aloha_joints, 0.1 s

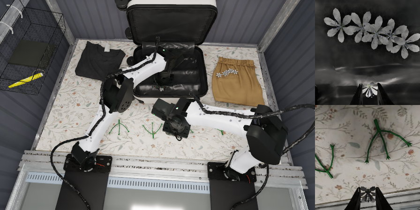R joints 63 93 62 -57 4 77, 141 -60 77, 8 0 -100, -25 -97 -2, 22. L joints -39 143 127 -74 -5 -38, 385 8 47, 7 5 -100, -1 -100 -5, 22. Camera -144 1 862, 47 2 -88, 6 -100 0
[-0.686, 2.488, 2.224, -1.290, -0.082, -0.672, 0.23, 1.091, 1.629, 1.078, -0.991, 0.064, 1.340, 0.24]

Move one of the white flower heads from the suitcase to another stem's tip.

[-0.686, 2.488, 2.224, -1.290, -0.082, -0.672, 0.20, 1.112, 1.680, 1.055, -0.952, 0.080, 1.370, 0.20]
